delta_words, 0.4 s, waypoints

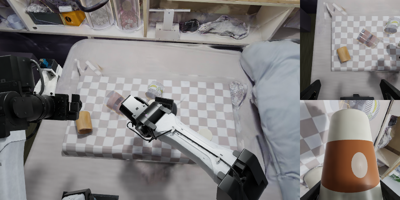R 67 657 276, 40 73 55, 8 -63 77, 81. L -252 502 235, 3 88 47, 100 0 -7, 95. Camera 816, 0 90 44, 100 0 0

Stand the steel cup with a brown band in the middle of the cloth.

R left 34 up 22 near 1 tipnear 7 ccw 29 tipright 31 close 18
